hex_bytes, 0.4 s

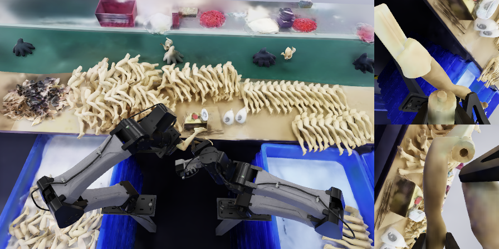R 35 740 376, -41 40 82, -35 -90 27, 20. L -29 722 363, 46 84 29, 62 -54 58, 24. Camera 951, 1 85 52, 100 -1 0

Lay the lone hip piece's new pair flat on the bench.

800800800800800800FFF8077F58067FC8017F1FFF
